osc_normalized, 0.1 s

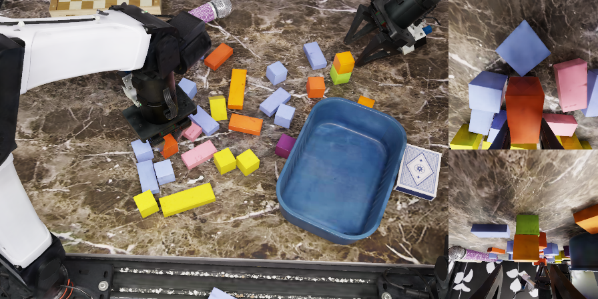R 438 -199 78, -15 58 -80, -96 -28 -2, 51. L 243 142 48, -2 1 -100, 63 -78 -2, 27. Camera -147 20 702, 50 3 -87, 5 -100 0

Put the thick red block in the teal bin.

[-0.084, 0.046, 0.053, 0.074, -0.096, 0.008, -0.14, 0.026, -0.055, 0.068, -0.101, -0.125, -0.104, 0.67]
